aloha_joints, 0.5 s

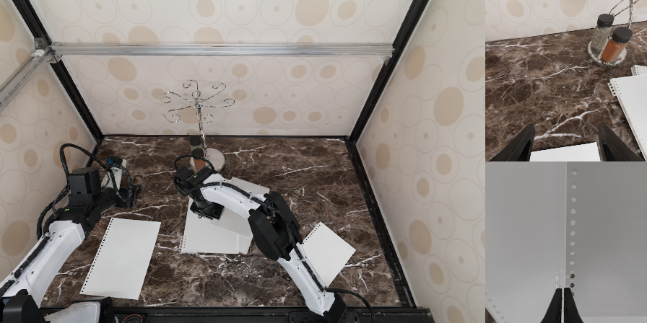R joints 49 135 117 -69 11 70, 332 30 50, 18 -8 -98, -37 -93 1, 5. L joints 3 67 45 -15 13 9, 358 283 181, 78 -18 -60, -22 -98 1, 68. Camera -124 -57 886, 64 -2 -77, -1 -100 1
[0.045, 1.172, 0.783, -0.261, 0.221, 0.155, 0.70, 0.864, 2.358, 2.040, -1.203, 0.198, 1.226, 0.05]

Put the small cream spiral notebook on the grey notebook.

[0.045, 1.172, 0.783, -0.261, 0.221, 0.155, 0.70, 0.950, 2.373, 2.135, -1.276, 0.244, 1.289, 0.00]
